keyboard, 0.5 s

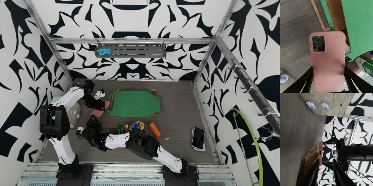R -291 780 406, -31 21 93, -21 -97 14, 32. L -278 806 492, 27 96 3, 89 -24 -39, 75. Camera 914, 1 78 62, 100 -1 0

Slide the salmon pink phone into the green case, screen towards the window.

L> r2 s1 x41
